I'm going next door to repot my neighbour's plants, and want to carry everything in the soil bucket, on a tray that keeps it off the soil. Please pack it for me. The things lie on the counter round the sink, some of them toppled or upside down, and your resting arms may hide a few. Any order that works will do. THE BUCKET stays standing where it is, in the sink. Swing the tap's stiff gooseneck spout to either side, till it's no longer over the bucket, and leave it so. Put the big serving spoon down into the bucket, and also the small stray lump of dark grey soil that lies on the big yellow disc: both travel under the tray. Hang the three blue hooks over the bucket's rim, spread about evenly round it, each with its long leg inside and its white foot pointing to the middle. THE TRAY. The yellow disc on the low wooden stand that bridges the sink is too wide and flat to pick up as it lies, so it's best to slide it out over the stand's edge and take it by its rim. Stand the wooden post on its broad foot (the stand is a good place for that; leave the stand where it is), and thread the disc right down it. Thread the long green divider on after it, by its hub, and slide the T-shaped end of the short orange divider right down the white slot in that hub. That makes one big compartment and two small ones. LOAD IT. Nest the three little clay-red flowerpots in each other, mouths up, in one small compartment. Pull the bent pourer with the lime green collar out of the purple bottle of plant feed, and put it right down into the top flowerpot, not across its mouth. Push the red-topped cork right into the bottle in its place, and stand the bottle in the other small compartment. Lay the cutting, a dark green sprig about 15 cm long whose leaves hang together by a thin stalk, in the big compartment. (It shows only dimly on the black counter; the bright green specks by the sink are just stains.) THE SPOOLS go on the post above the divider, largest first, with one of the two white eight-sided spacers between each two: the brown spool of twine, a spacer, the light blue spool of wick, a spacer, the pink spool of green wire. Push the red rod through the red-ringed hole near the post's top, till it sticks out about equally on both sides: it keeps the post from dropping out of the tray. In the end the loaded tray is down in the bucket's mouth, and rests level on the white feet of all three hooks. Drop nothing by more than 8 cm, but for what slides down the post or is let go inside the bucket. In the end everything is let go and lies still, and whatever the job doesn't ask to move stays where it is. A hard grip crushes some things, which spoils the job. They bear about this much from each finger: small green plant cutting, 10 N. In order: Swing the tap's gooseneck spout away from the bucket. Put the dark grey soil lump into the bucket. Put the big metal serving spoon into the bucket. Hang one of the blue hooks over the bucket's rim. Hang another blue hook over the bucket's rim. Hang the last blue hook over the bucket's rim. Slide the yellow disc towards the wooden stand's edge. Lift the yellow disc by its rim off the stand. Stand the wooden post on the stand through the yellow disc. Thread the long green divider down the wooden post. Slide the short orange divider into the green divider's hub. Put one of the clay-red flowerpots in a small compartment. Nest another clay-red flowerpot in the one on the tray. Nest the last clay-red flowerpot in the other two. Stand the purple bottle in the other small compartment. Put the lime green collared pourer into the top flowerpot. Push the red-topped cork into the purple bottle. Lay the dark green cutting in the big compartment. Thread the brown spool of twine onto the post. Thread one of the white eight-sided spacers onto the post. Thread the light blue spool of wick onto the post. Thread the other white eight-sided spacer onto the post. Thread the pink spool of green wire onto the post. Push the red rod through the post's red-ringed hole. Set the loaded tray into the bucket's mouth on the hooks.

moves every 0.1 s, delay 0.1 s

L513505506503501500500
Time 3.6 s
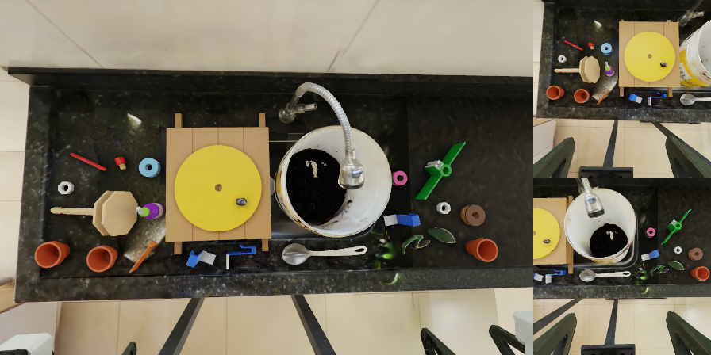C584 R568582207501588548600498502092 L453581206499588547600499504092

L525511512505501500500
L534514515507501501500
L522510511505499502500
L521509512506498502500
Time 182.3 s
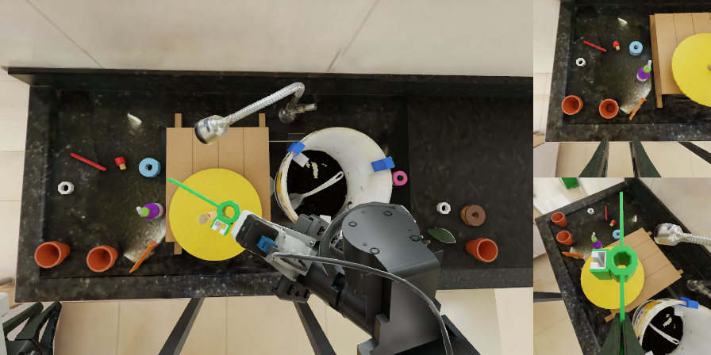C584 R502593238439573530545501589004 L420609208500583556600500501025

R480490491501491502497
R481493492500491502497
R481494492499491502497
R482494492499492502497
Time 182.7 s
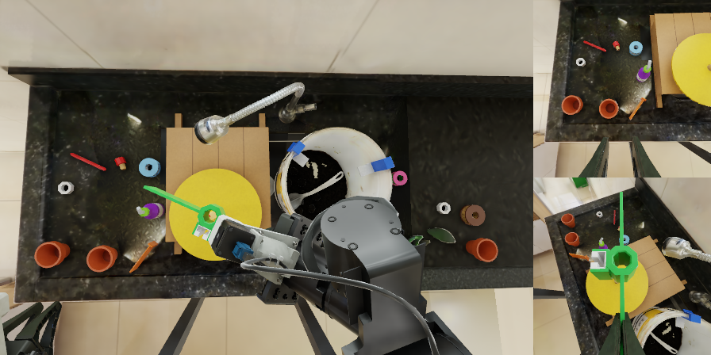C584 R497592238437573526538501592004 L420609208500583556600500501025

R486494492500493502497
R489497492500495502497
R491501493501496502497
R492504494501497502497
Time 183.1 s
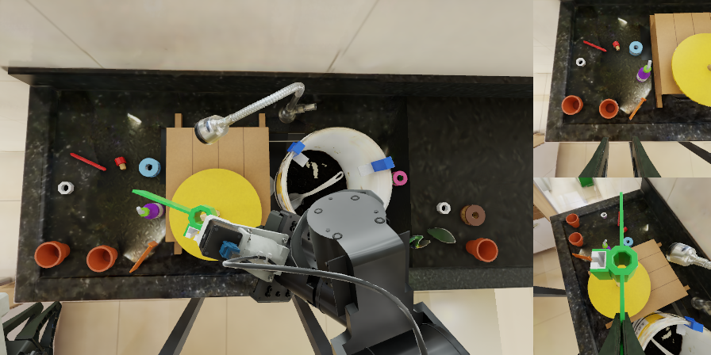C584 R495591239436572525536499593004 L420609208500583556600500501025

R493507493500497502497
R495507489497497501497
R495502488498497501497
R495500488498497502497
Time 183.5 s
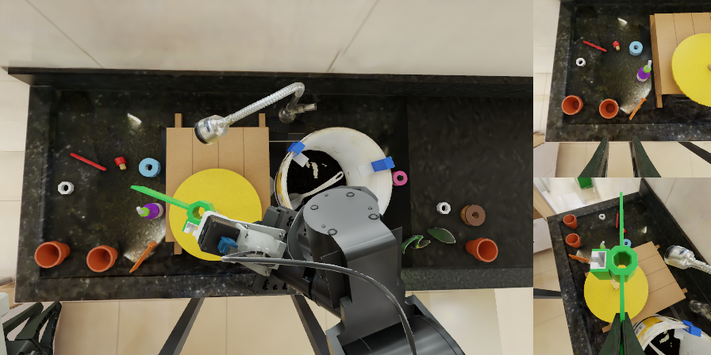C584 R495593240435572526535498594004 L420609208500583556600500501025

R495500488498497502497
R495501488498497501497
R496498490
R497495492
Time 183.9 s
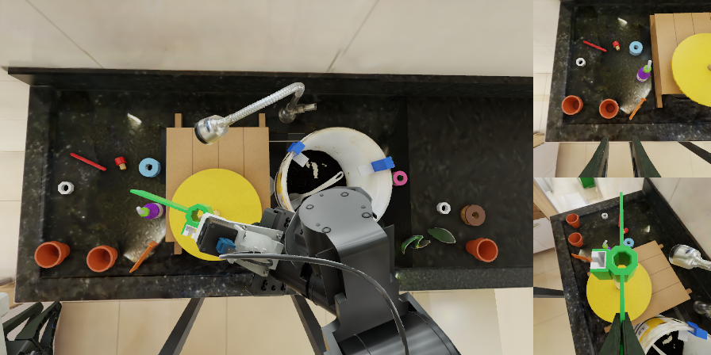C584 R494594239435572523533500594004 L420609208500583556600500501025

R500495494
R501495496
R501496498
hold
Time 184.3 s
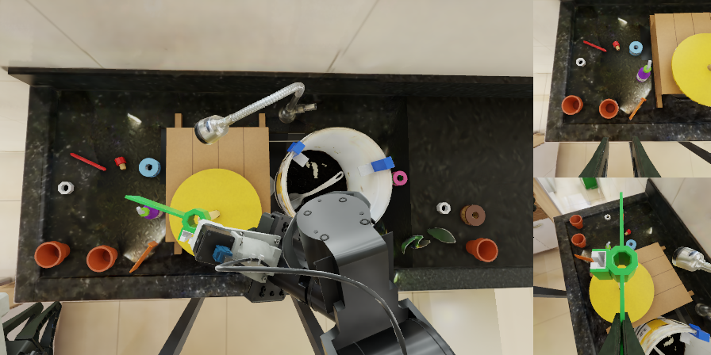C584 R493593237434571523533500594004 L420609208500583556600500501025

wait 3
R500503500
R500506500
R500509499
R500509500
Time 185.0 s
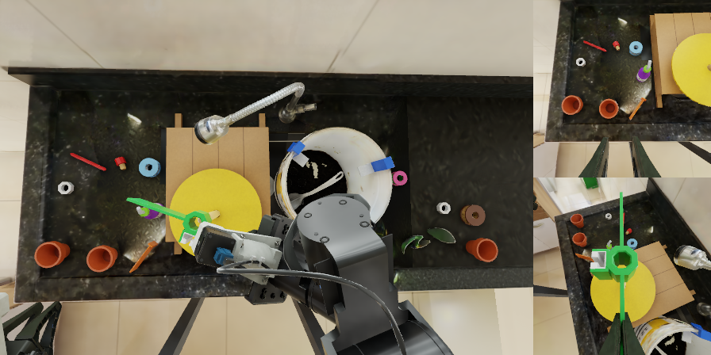C584 R494595237434572522533501595004 L420609208500583556600500501025

R500509500
R499509501
R500509502
R501509502
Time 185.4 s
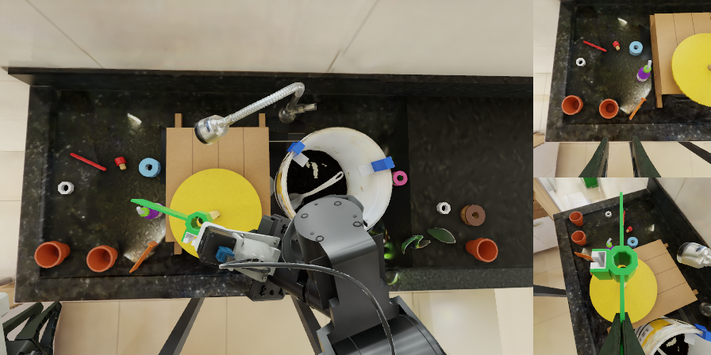C584 R494598236434572522533501595004 L420609208500583556600500501025

R501506502
R502506502
R503508503
R503508503
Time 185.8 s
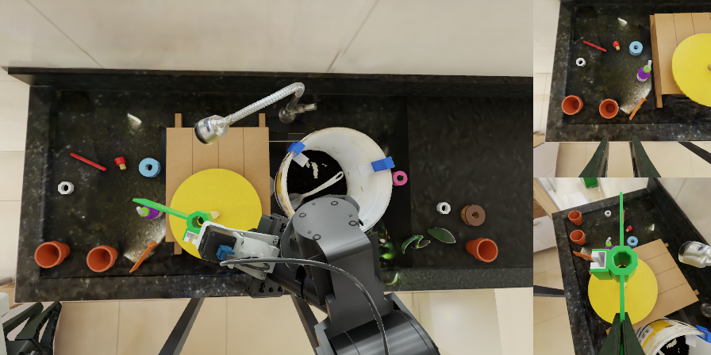C584 R493599237434571523532500595004 L420609208500583556600500501025

R504507502
R503504503
R503503502
R503502503
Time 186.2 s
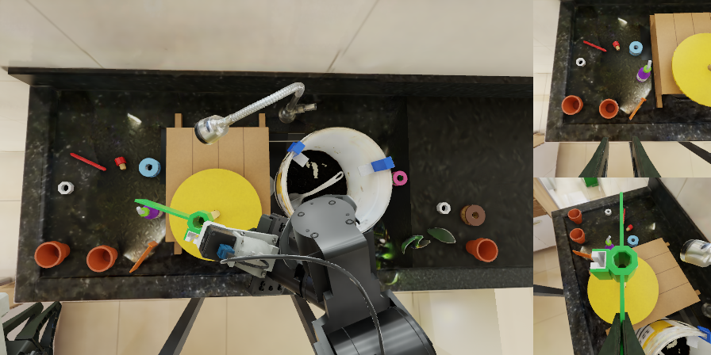C584 R493600237434572522532500595004 L420609208500583556600500501025

R503502503
R502501502
R501501501
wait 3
R501504501
R501507501
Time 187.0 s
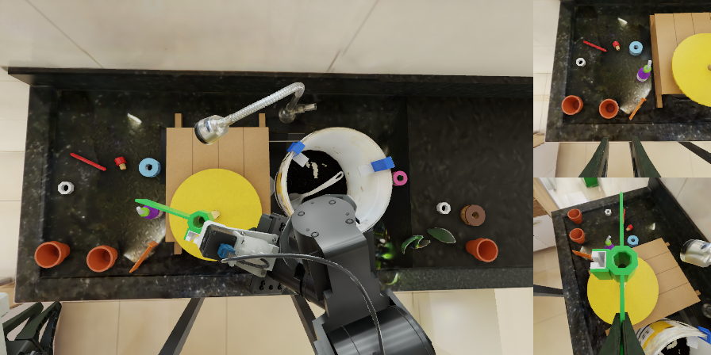C584 R493601237434571522532500595004 L420609208500583556600500501025

R501508500
R501508500
R501507500
R501507500
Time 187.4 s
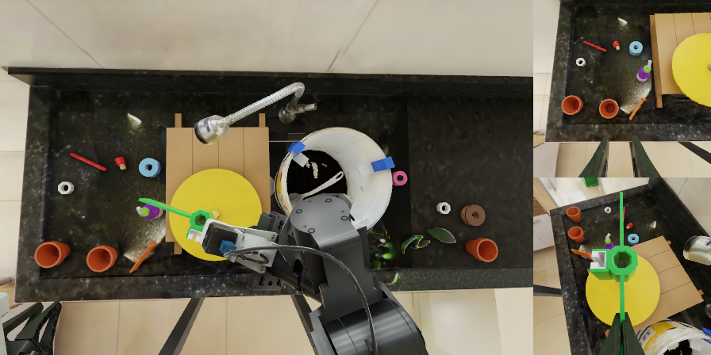C584 R494605237434572522532501595004 L420609208500583556600500501025

R501503500500500500514
R501500500500501500514
R501498500500501500510
hold
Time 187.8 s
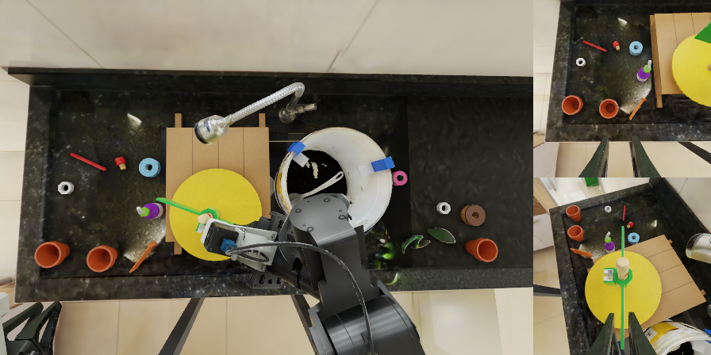C584 R494605237433571522532501595016 L420609208500583556600500501025

hold
hold
hold
hold
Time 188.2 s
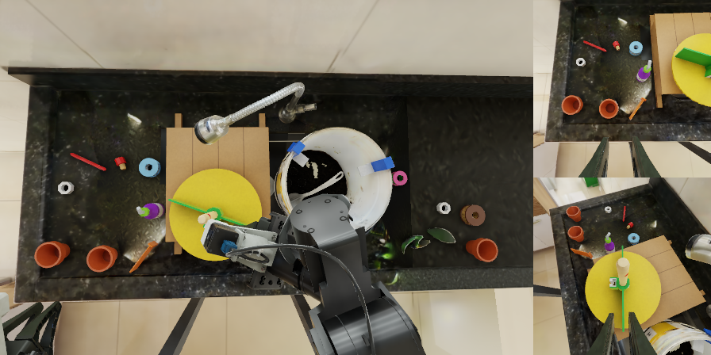C584 R494605237433571522532501595016 L420609208500583556600500501025

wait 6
R506491499501500500500 L502515498501506500504
R512482497502499500500 L504530496503511500500
R516473496503498500500 L508542492503515499500
R522476498505503500500 L512544491503519498500
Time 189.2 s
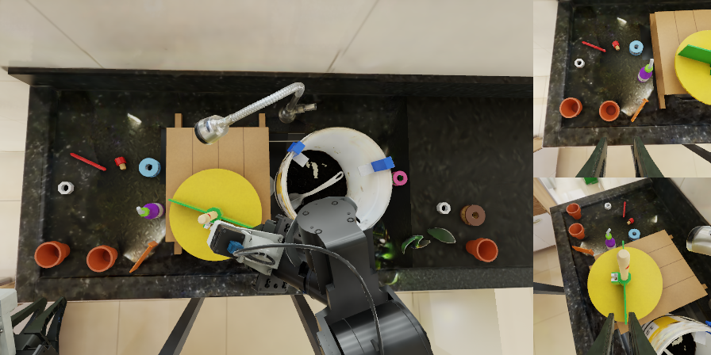C584 R498604235435574520534504594016 L420617207502582558600500496028

R528483498505507500500 L513541493504521498500
R533494495502511498500 L514539494505522498500
R537505493498514497500 L515542494505523498500
R538511492497517497500 L516545493505524497500
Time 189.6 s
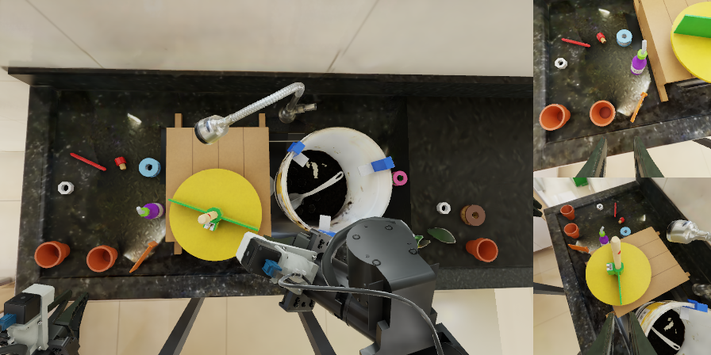C584 R508599232438573530543499590016 L421630206513579560598499480028

R534510493497516498500 L516540493504522497500
R535508493497517498500 L517539493505523497500
R537508493497518498500 L516539493507523498500
R534509493497517498500 L516536492506521498500
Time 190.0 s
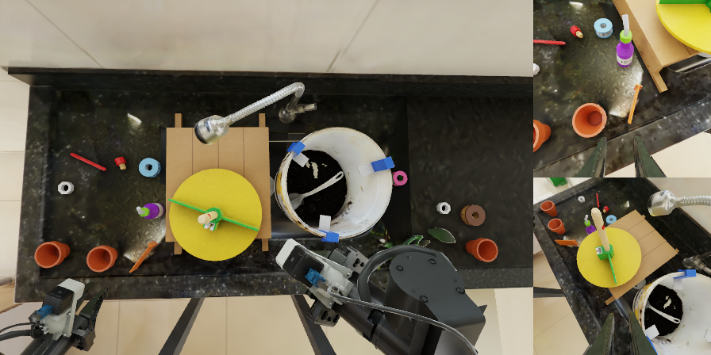C584 R520601228446575539559500581016 L423643205526576559592498461028

R536508493497517498500 L519534497507521498500
R538509492497518498500 L521531505508521499500
R535509494497517498500 L521528504507519498500
R535510492497517498500 L518521502504512498500
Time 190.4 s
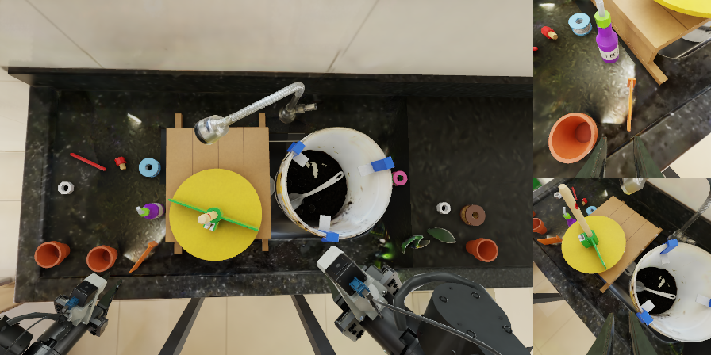C584 R532602224456576547573501568016 L425654206536573558585501447028

R537511490496517498500 L515513503502508498500
R535511490495516498500 L513509502501504497500
R536510490496517498500 L511506500500503497500
R538512489495518498500 L511504498500503497500
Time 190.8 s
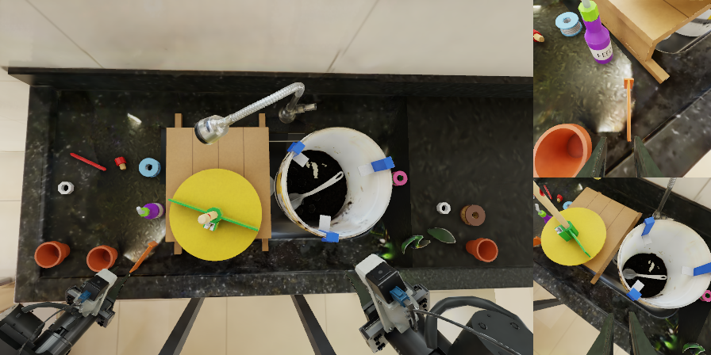C584 R544603221466578553585501553016 L426657207537572558582503443028

R534511490496516498500 L511503497500503497500
R536510491496517498500 L511503497500503497500
R539511491496518498500 L511503497500503497500
R535510492496516498500 L511503497499503497500
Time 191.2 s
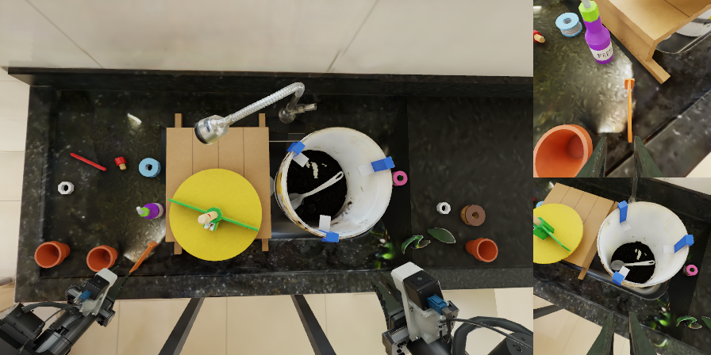C584 R556605217478579557593500536016 L426657207538572558582503443028

R534510491496516498500 L510503497500502497500
R533510490496515499500 L506501498
R532511490496514499500 L504501499
R523510493496510499500
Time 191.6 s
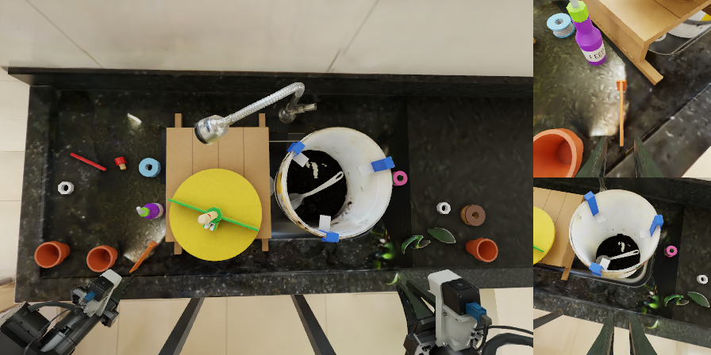C584 R567606214490580559598499519016 L428658207541571557581501442028

R518509494496508500500
R516509494497508500500
R515509494497507500500
R513508495497506500500
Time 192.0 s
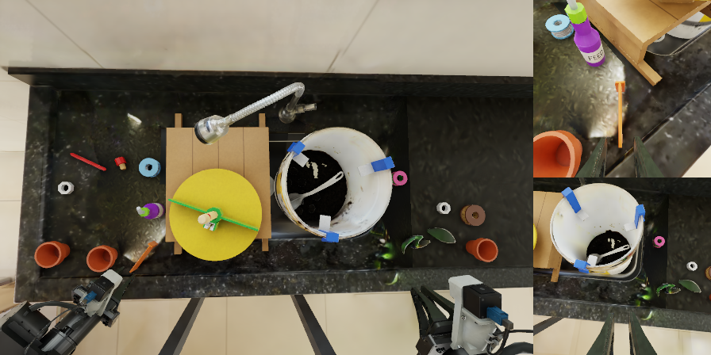C584 R573607211495581559599499510016 L429658207541571557581501441028

R512507497497505500500
R510507497497505501500
R510507497498504501500
R509507497497504501500
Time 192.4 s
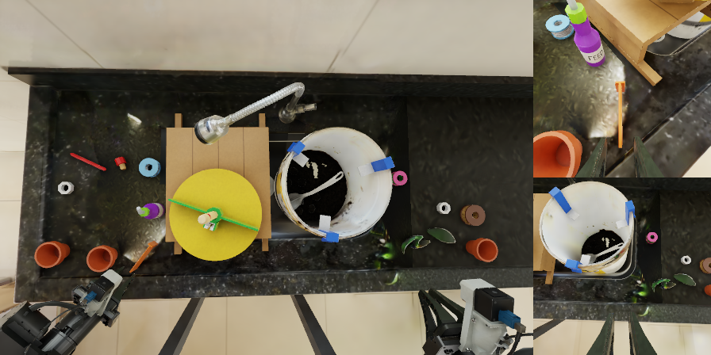C584 R576607210498581559600499505016 L429658207541571557581501441028

R507507497498503501500
R504506499498502500500
R502506499
R502506500
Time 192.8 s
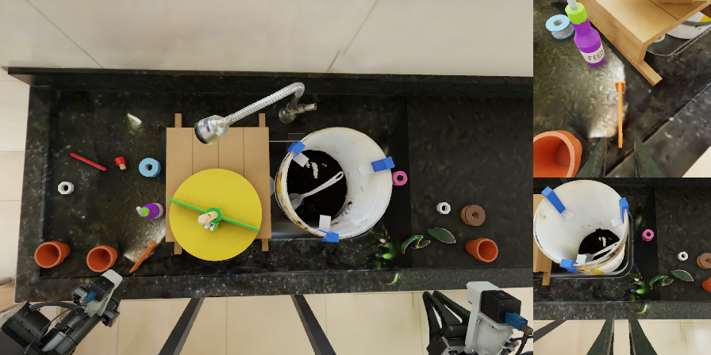C584 R578608210500581558600499502016 L429658207541571557581501441028

R501506500
R501506500
R501505500
R501504501
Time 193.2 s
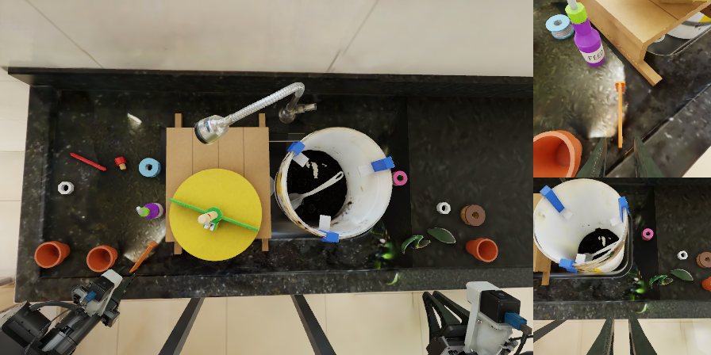C584 R578608209500581558600499502016 L429658207541571557581501441028

R501504501
R500504501
R500504501
R500503501
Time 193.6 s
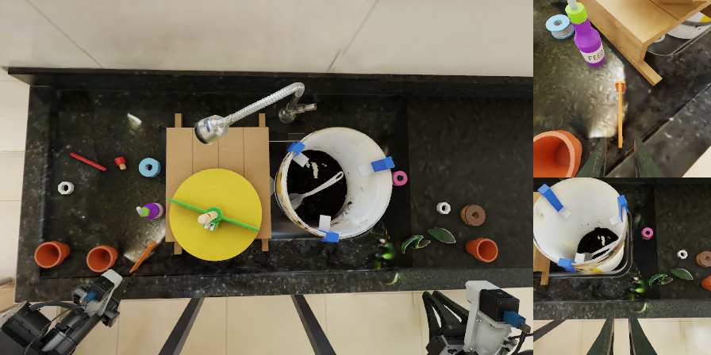C584 R578609209500582557600499502016 L429658207541571557581501441028

hold
hold
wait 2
L503506505
L505511509
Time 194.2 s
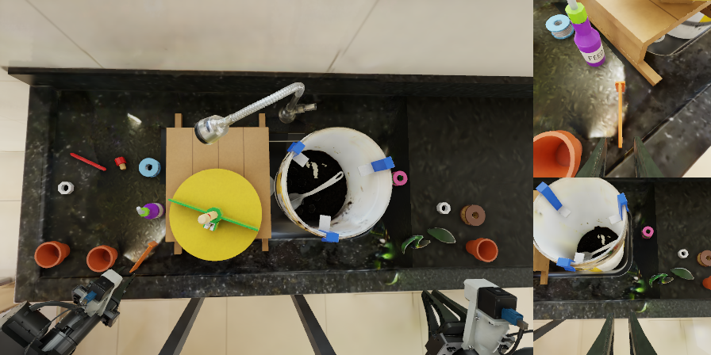C584 R578609210500582557600499502016 L429658208541570558581502441028

L506512506
L505511504497499499500
L503509505
L503509505
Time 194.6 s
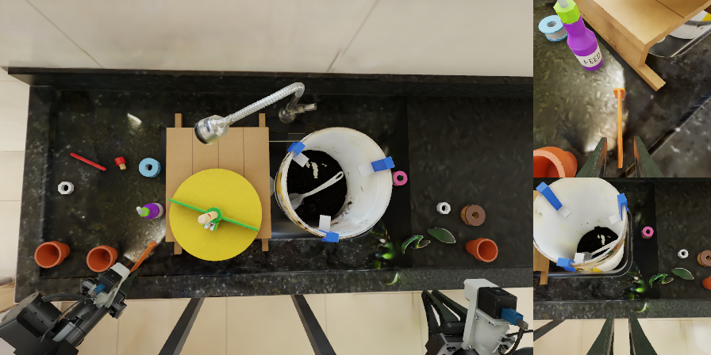C584 R578609210500582557600499502016 L431662210542570557580501440028

L502508505
L502508504
L502508504
L501508504
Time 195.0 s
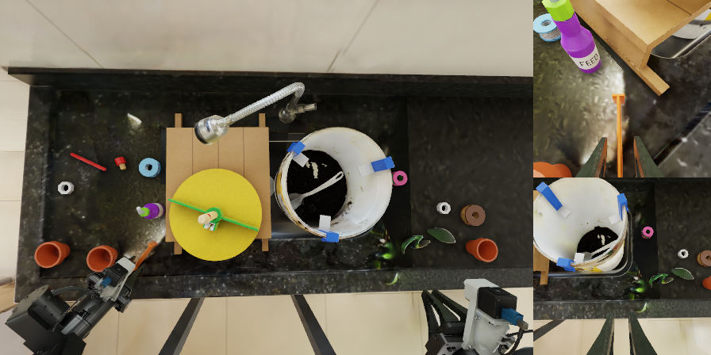C584 R578609210500582557600499502016 L433664212542570558580501440028

L501506502
L499503501
L498501501
L498501500
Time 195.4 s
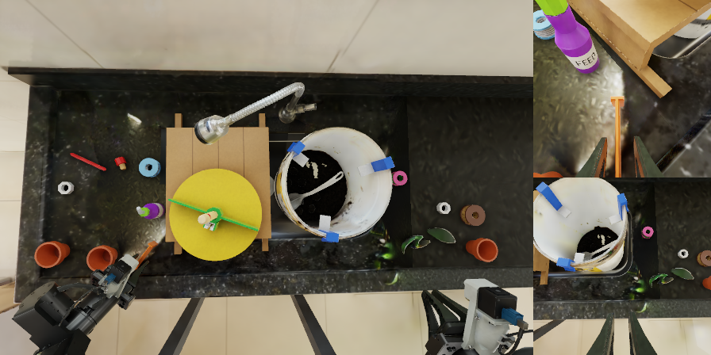C584 R578609210500582557600499502016 L433665212542571557580500440028

L498501500
L498501500
hold
L499501501499499500472
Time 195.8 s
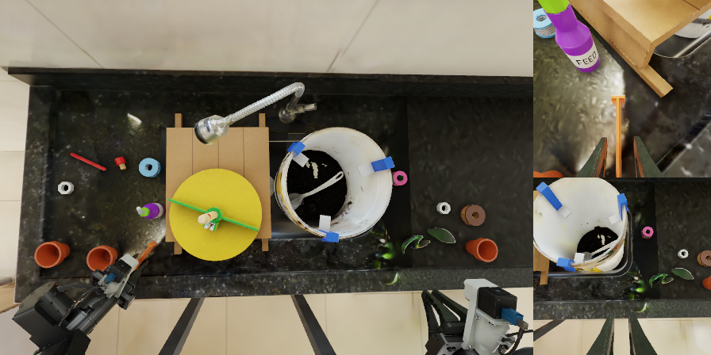C584 R578609210500582557600499502016 L433665212541571557581500441028

L499500501499499500472
L499500501500500500493
hold
hold
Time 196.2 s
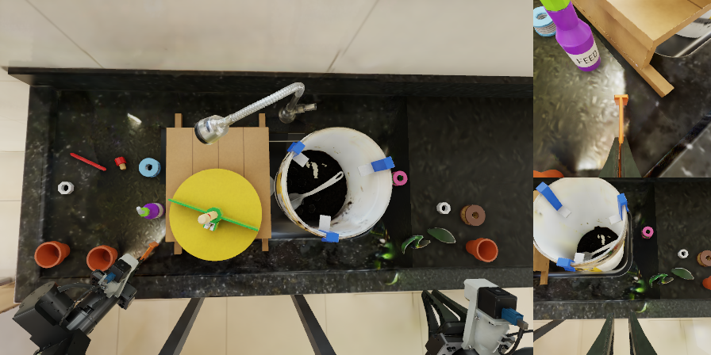C584 R578609210500582557600499502016 L433666212541571557581500441003

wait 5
L497481505501500501498
L494463510503500502498
L499442514505497503498
L504428519509495505498
L514425519507493503498
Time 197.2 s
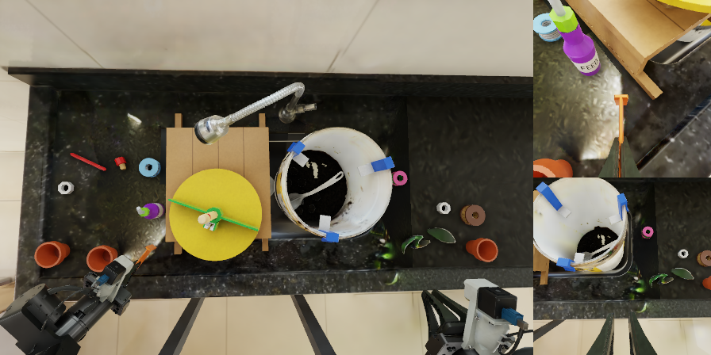C584 R578609210500582557600499502016 L434654213541572555581499442003

L520427518504490501498
L529433521502487500498
L535438522502485500498
L535451519502484499498
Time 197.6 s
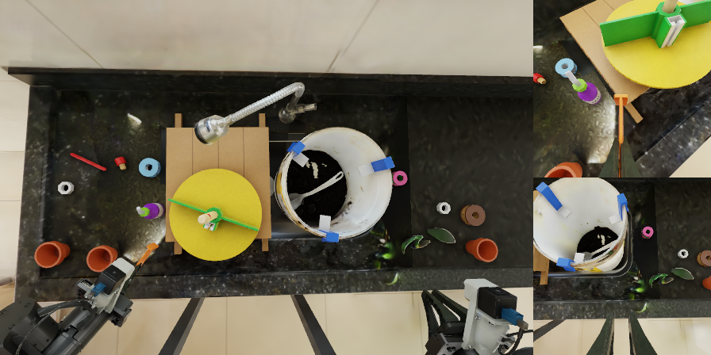C584 R578609210500582557600499502016 L447634218538572558583501444003

L530461516502483498498
L526467514502483497498
L516473511503485498498
L517473513503486498498
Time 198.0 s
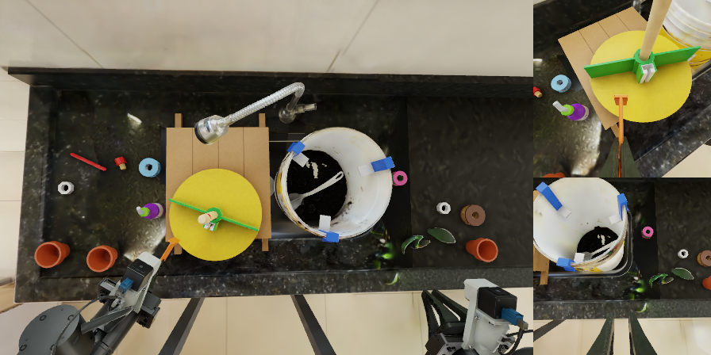C584 R578609210500582557600499502016 L459627221533573560588499452003

L523473515503487499498
L530472518503488499498
L518481515502489499498
L514487514502489498498
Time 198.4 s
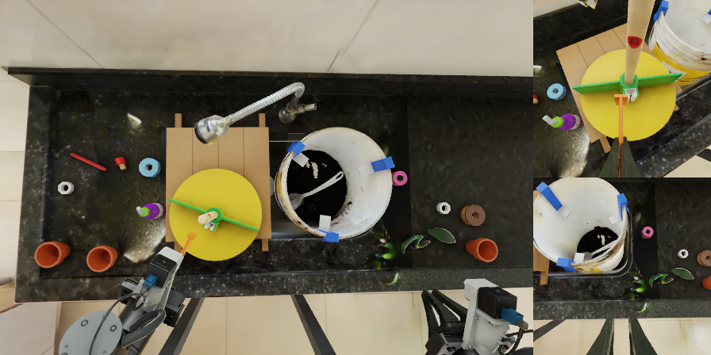C584 R578609210500582557600499502016 L470622224530573562590499457003

L514488515503489498498
L518487515504491498498
L513485515505492498498
L504490510505493499498
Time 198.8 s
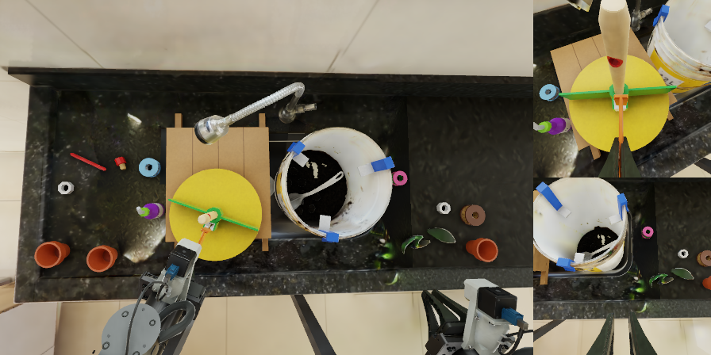C584 R578609210500582557600499502016 L476622226527573562593498463003

L499494507504494499498
L497498504503496500498
L497502501501497500498
L497505499
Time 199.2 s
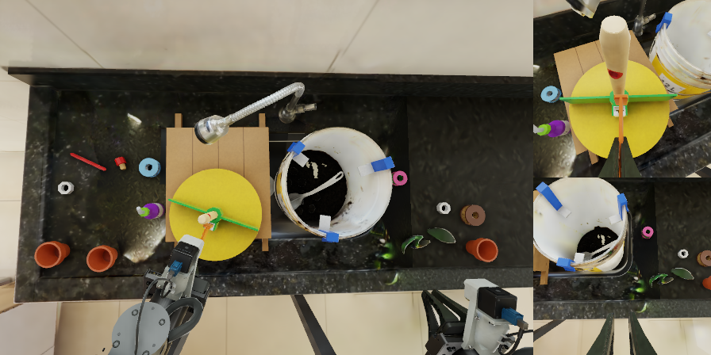C584 R578609210500582557600499502016 L476622228525572564594498465003

L497507498
L497510496
L497510496
L497507497
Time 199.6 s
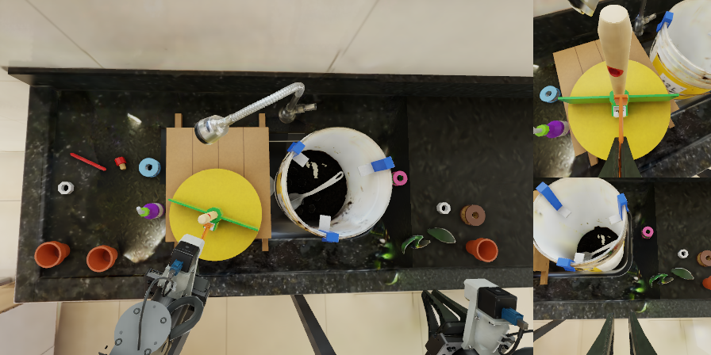C584 R578609210500582557600499502016 L476624228525572565594498465003

L497504498
L497503498
L497502498
L498501498
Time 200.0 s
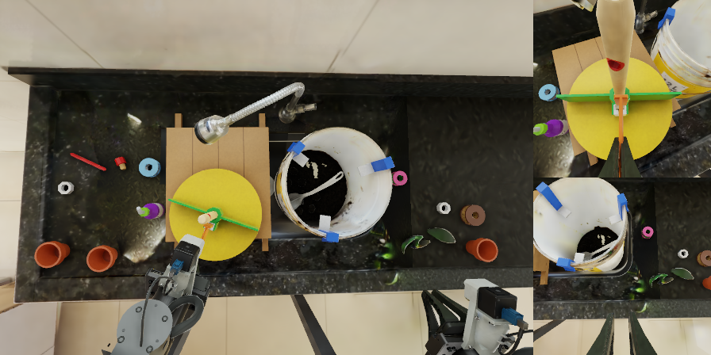C584 R578609210500582557600499502016 L475625227524572565594498466003

L499499499
L499498499
L500497500
L500496500
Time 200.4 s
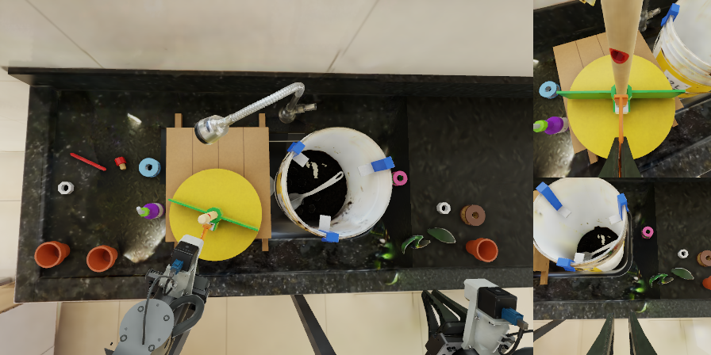C584 R578609210500582557600499502016 L475626227523573565594499467003

L500496500
L500496500
L500496500
L500498500
hold
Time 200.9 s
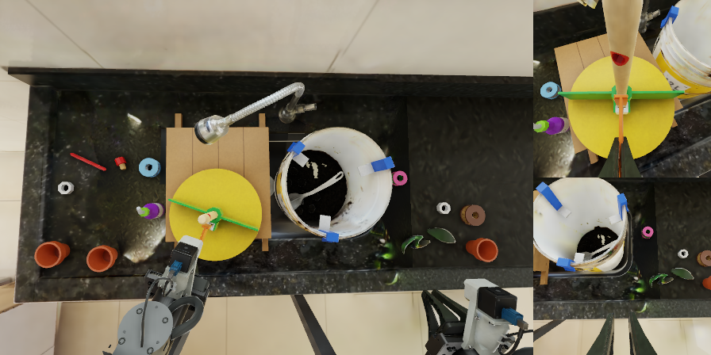C584 R578609210500582557600499502016 L475625227524572565594499467003

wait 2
L501503500499500501498
L501506500
L501509500
L500512500
L499512499
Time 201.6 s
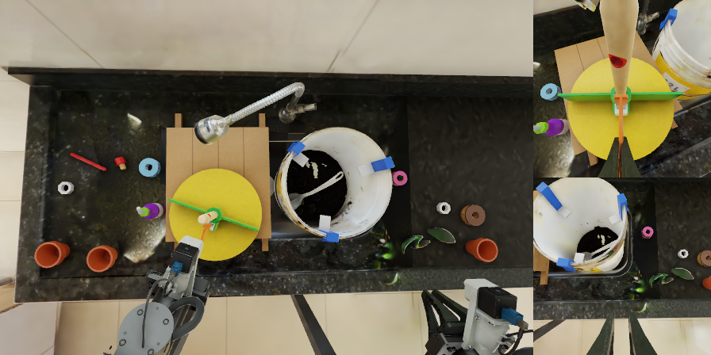C584 R578609210500582557600499502016 L475625227524571566594499467003

L499513499
L500515499
L500514499
L500516499498499502498
